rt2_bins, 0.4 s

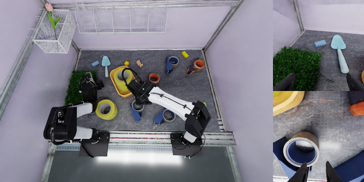R 228 -21 100, 10 2 -99, 13 -99 -1, 32. L 395 341 105, 92 24 -31, 24 -97 -3, 92. Camera 0 0 851, 38 3 -93, 2 -100 -3

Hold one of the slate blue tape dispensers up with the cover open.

0 128 128 128 129 127 128 167 128 128 128 128 128 128 0
